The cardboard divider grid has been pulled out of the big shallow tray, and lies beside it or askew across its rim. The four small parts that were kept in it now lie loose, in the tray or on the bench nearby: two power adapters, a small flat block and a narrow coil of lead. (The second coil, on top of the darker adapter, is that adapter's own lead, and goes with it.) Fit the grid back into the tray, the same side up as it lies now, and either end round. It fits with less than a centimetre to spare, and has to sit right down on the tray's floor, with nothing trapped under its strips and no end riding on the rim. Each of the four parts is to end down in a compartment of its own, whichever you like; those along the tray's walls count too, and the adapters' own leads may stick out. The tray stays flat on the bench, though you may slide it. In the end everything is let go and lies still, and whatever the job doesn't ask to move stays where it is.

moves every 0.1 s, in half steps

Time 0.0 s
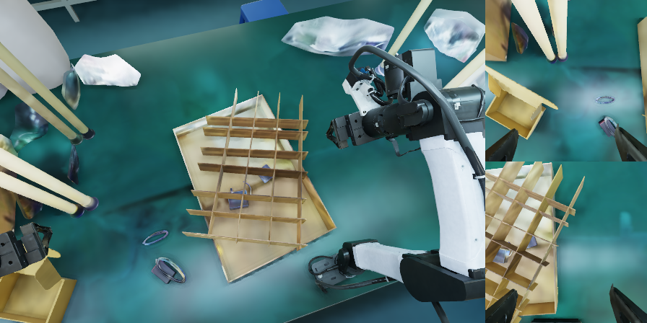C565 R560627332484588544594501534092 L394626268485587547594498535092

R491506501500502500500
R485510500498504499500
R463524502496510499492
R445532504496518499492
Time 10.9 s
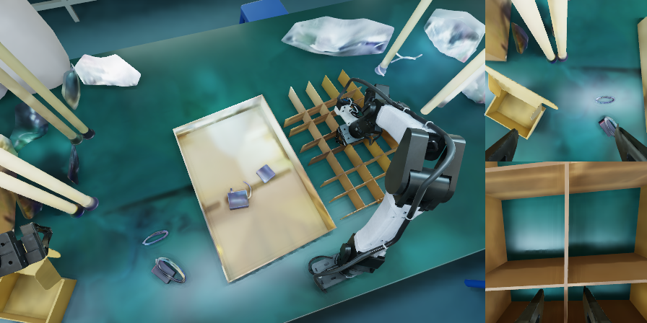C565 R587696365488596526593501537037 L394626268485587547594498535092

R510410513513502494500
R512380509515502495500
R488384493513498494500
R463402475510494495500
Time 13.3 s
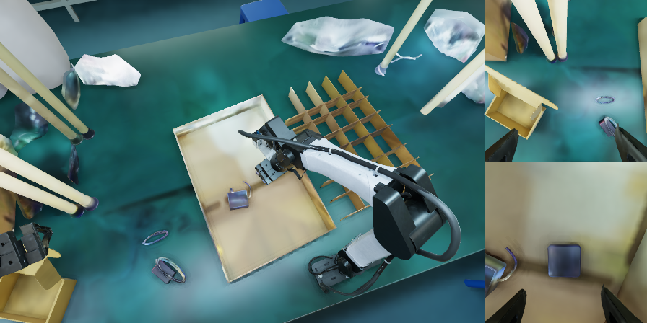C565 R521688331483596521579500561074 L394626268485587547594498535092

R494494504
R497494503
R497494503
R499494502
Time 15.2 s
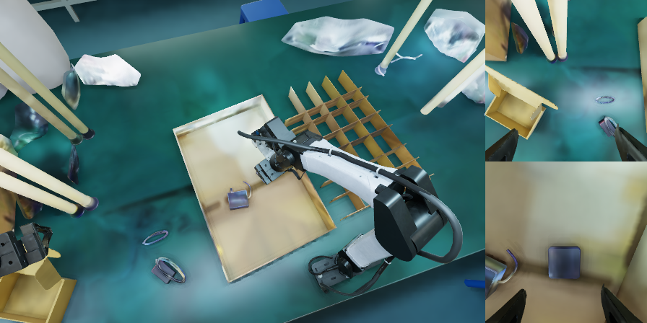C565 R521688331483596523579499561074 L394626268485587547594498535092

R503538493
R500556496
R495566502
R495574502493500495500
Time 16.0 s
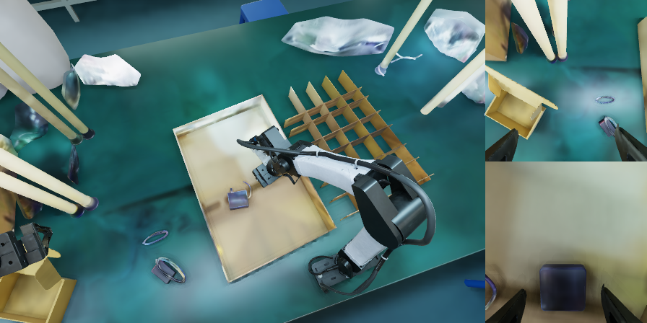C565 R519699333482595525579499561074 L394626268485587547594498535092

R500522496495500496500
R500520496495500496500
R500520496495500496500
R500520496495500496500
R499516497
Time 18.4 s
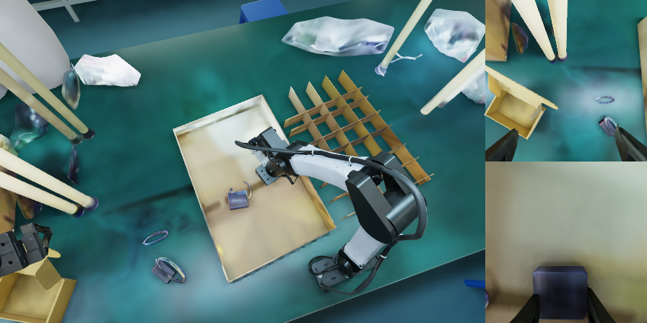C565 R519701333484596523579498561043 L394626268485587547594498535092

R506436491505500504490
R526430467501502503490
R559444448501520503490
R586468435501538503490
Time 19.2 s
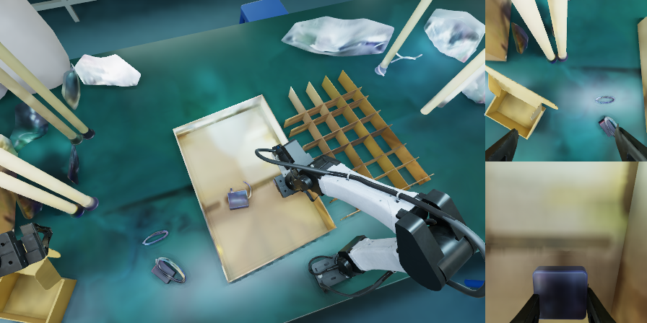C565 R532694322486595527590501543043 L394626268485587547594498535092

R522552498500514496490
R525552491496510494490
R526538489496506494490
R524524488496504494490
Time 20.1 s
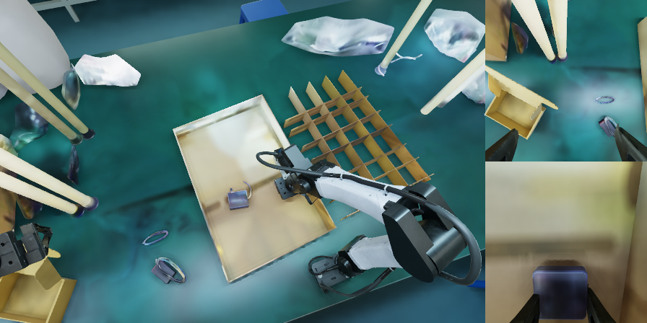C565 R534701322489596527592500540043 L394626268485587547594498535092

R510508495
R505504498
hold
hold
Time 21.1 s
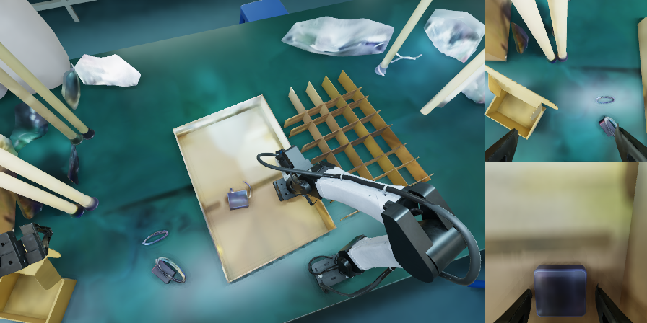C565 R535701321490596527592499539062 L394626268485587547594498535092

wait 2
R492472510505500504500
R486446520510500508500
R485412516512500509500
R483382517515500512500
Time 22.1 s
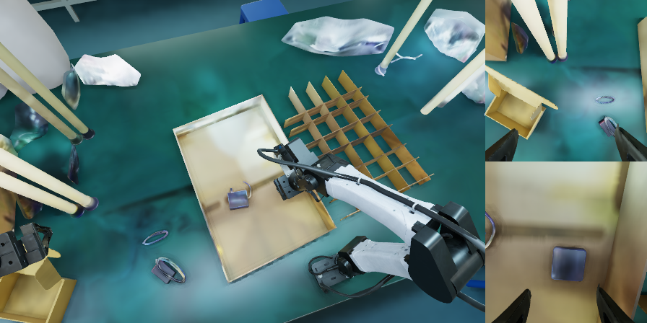C565 R533688318486596525586499552066 L394626268485587547594498535092

R400480476506402513506
R391482477507398516500
R388480478507396516505
R387478477508394518500
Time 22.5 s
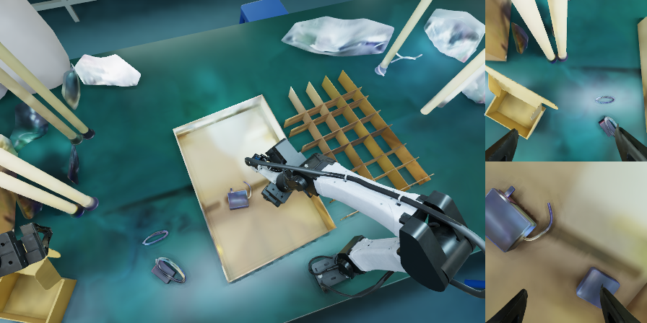C565 R520689315473595516554502584072 L394626268485587547594498535092

R387476477508394518500
R390476474507394520500
R401476474507404520505
R414478473506416517505
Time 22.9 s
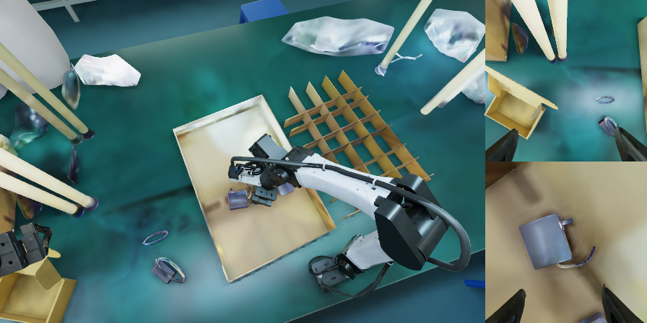C565 R507689313463593503512502599077 L394626268485587547594498535092

R432478476505434515500
R445478481503450514500
R459478484502466512500
R466480487502476512500
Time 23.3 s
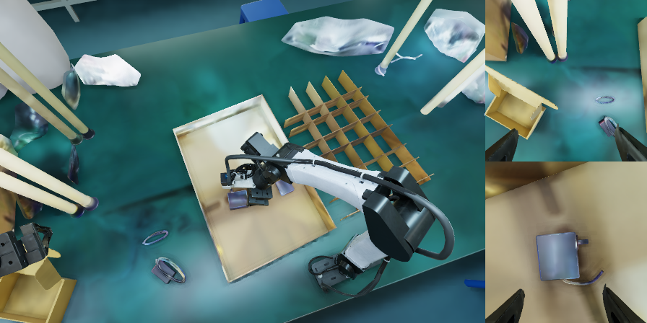C565 R503689311461592496493501600078 L394626268485587547594498535092

R471480486500482511500
R475480488501486509500
R474480490501486509500
R474480490499488508500
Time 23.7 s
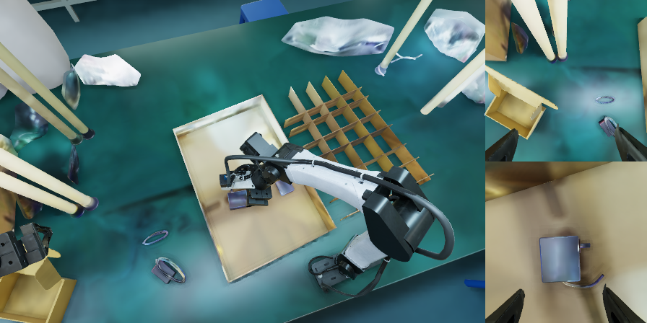C565 R502688311460591495489500599078 L394626268485587547594498535092

R480484492500490506500
R488492493499494504500
R495498496
hold
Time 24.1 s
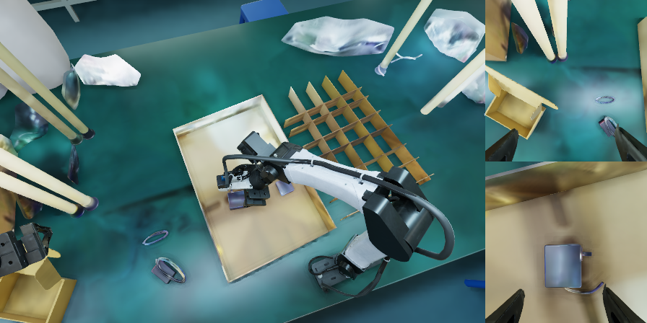C565 R500686310458590493486500599078 L394626268485587547594498535092

hold
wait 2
R504508495
R508516490
R505540487
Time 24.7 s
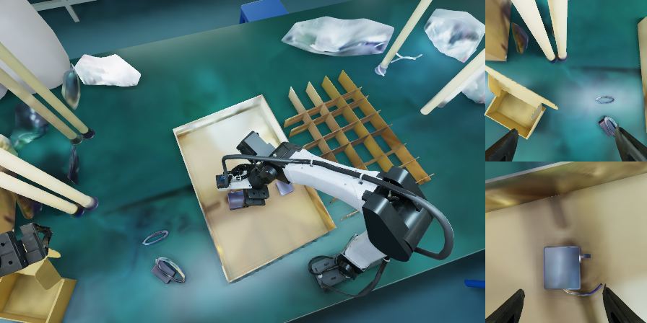C565 R499686310456590494485499599078 L394626268485587547594498535092

R504564484
R504576484495500496500
R503578488494502493500
R504562491494502493500
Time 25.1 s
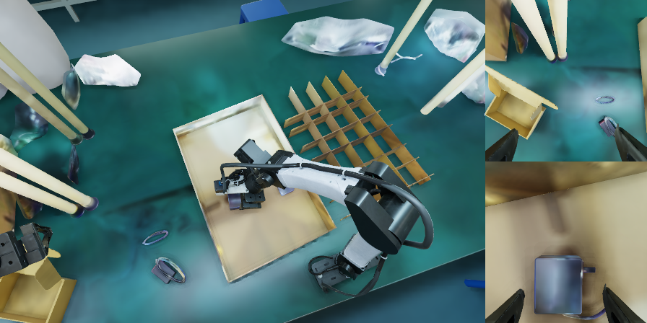C565 R496695310456589494483498599078 L394626268485587547594498535092

R504548491494504493500
R507532492496504494500
R510524491498504495500
R511516494497506497500
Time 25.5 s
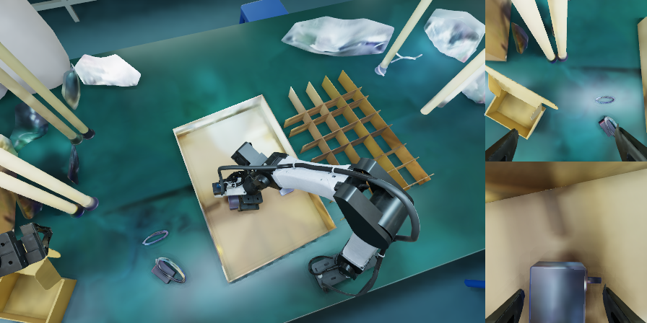C565 R495698310456590493482499598078 L394626268485587547594498535092

R513516494497506497500
R514516492497506497500
R516516493497506497500
R513514494498504495500
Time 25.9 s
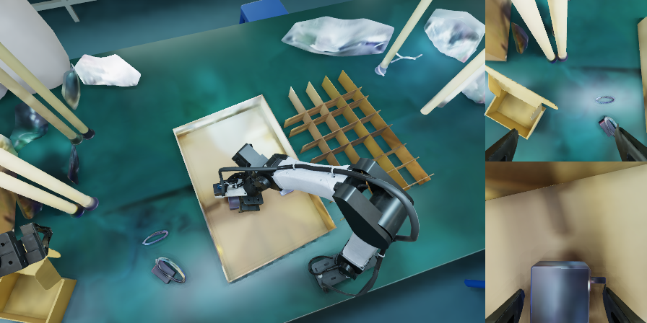C565 R496700309457590493483500599078 L394626268485587547594498535092

R510508497
R506504502
R504504500
hold
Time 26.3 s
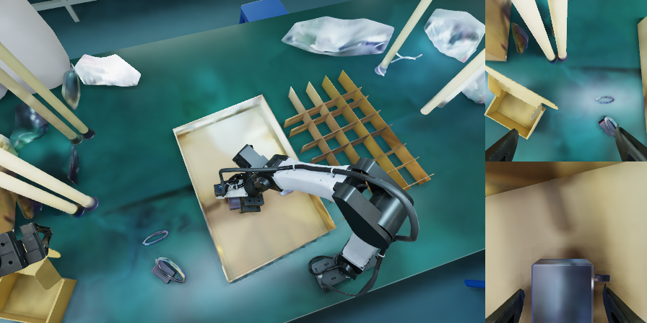C565 R497701309458590493484500599078 L394626268485587547594498535092

hold
hold
R499498502500500500460
R500498500500500500460
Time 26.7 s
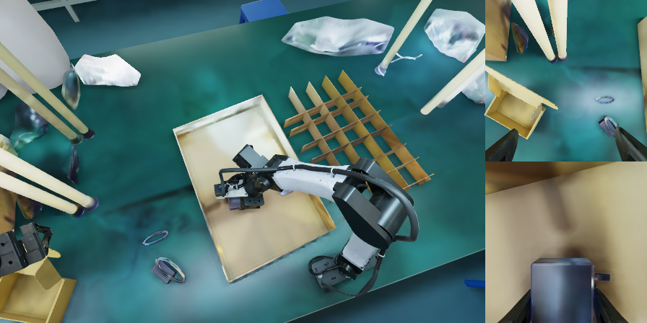C565 R497701309458591493485500599052 L394626268485587547594498535092

R499498502500500500460
R500498500499500502460
R498498499499500502460
R498498499499500502460
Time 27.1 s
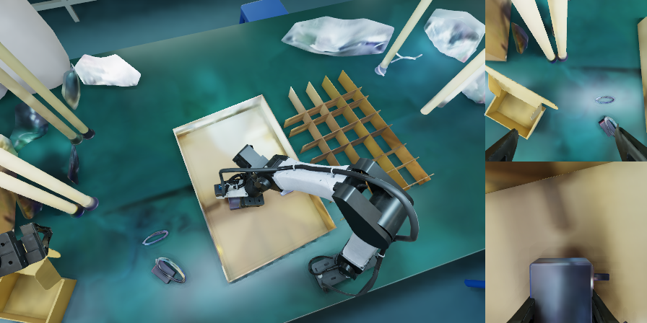C565 R497701309458591493485500599046 L394626268485587547594498535092

R492472510502500505490
R485446518507500509490
R482428525507498509490
R475412535507496509490
R447422569516486513490
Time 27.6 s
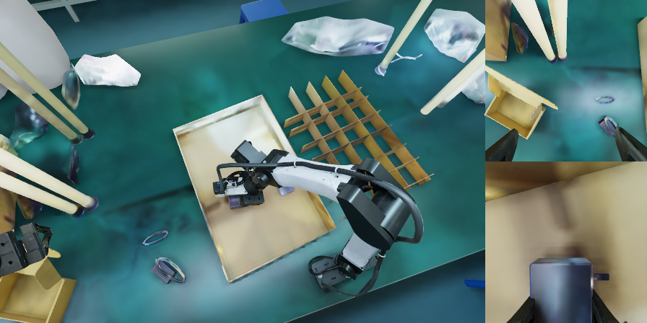C565 R496695310460591492484502599046 L394626268485587547594498535092

R425442597522478515490
R416466611525470514490
R422488605522466509490
R416484609524462510490
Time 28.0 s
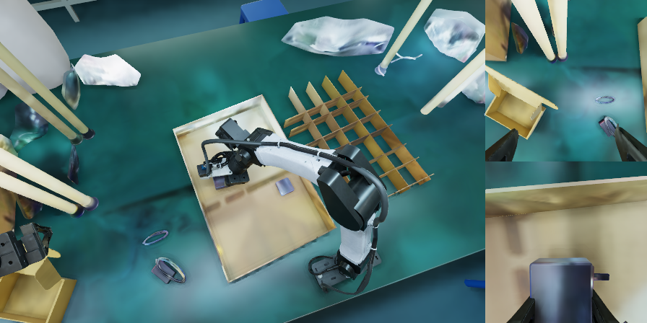C565 R483692326457590495472491596046 L394626268485587547594498535092

R406474620527462513490
R399472626530460516490
R399474626530460516490
R409490612525464514490
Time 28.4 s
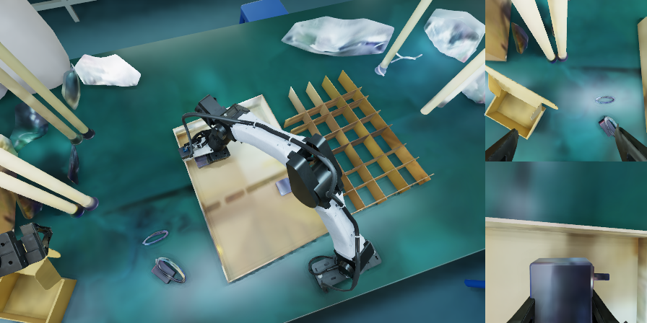C565 R467690345453588498457479588046 L394626268485587547594498535092

R414506599523470513490
R438526564515478510490
R459540538510486508490
R479532515504492506490
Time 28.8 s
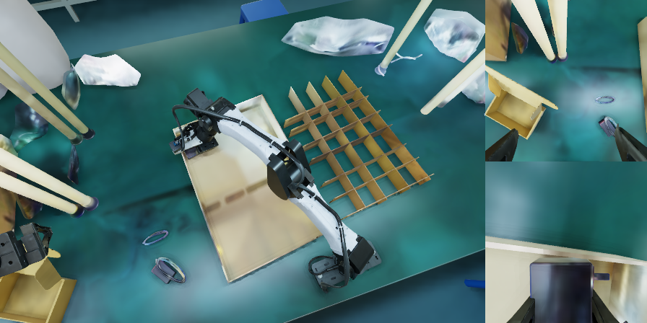C565 R457697354451587499450473582046 L394626268485587547594498535092

R484520509504494506490
R486502508503494508490
R493500502502494505490
R494502500500496504490
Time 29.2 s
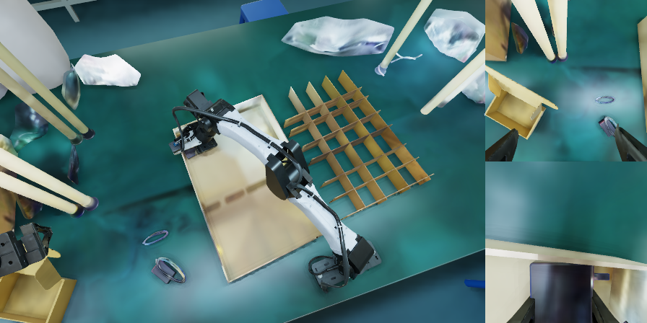C565 R456698355450587500450471581046 L394626268485587547594498535092

R494502498
R497500497
R497496497
R496492499
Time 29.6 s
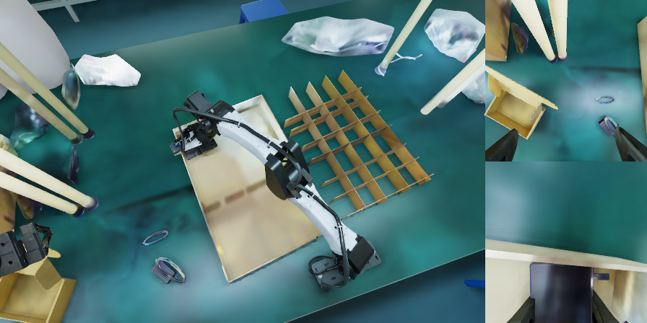C565 R456699355450586500450471581046 L394626268485587547594498535092

R496492499
R496492499
R496492499
R496492499
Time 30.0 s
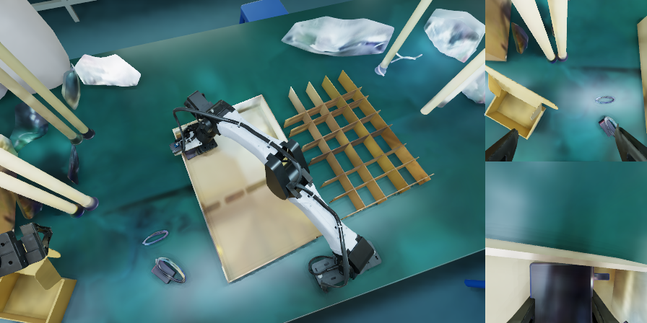C565 R456699355449586499449470581046 L394626268485587547594498535092

R496492499
R498494499
R497494501
R500494500
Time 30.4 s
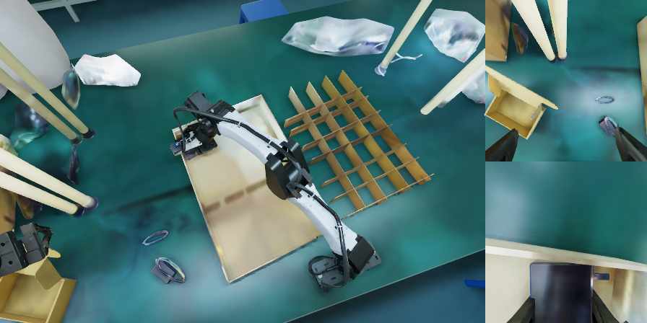C565 R456699355449586499449470581046 L394626268485587547594498535092

R500494500
R500494500500500500540
R500494500503500499540
R499494502503500499532
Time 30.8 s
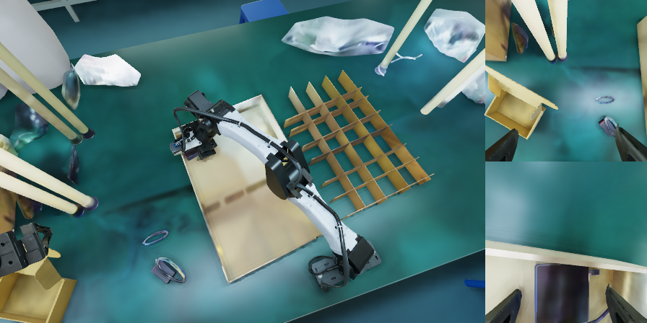C565 R455699355447585498449470580084 L394626268485587547594498535092

R505498504
R504498506
R504498506
R502498507
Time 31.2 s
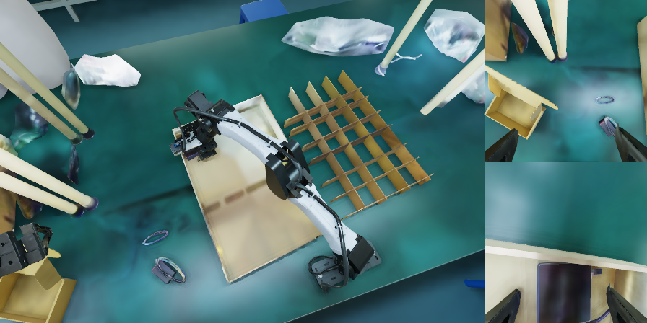C565 R456699354448586498448471581085 L394626268485587547594498535092

R499466513507502503500
R496434516510502506500
R514418503505500504500
R529408492500500500500
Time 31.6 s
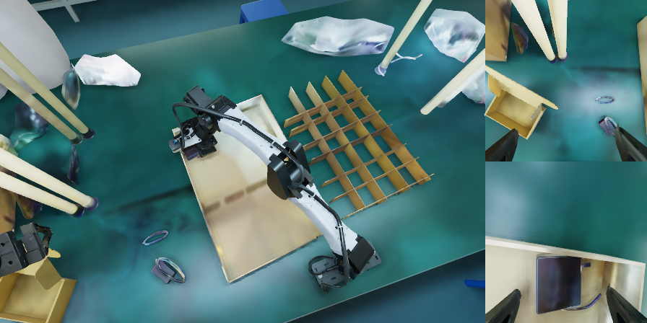C565 R457692354449586499448471580085 L394626268485587547594498535092

R546402471498500499500
R552390460499502502500
R521418424496504500493
R481458396491508496493
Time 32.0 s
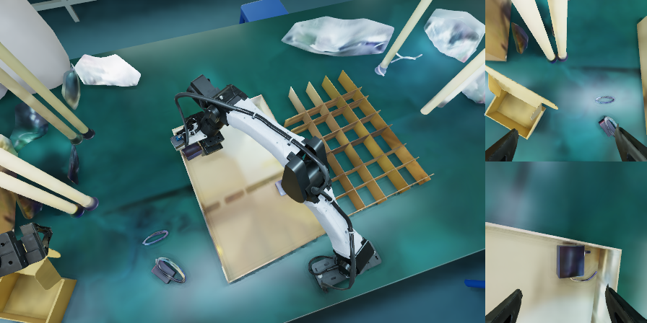C565 R463675347449586499448470580081 L394626268485587547594498535092

R454508366482510491491
R441538337474510483495
R446534337474514483492
R451518352477520487494
